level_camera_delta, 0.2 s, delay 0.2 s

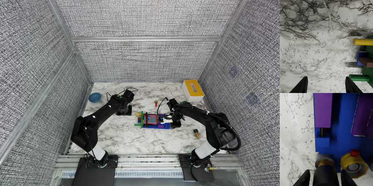R 244 844 380, -3 100 -3, 1 3 100, 46. L -114 764 437, -1 97 25, 100 1 1, 54. Camera 897, -1 77 64, 100 1 0

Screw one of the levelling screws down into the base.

R499500500500500501496 L500500500500500500501
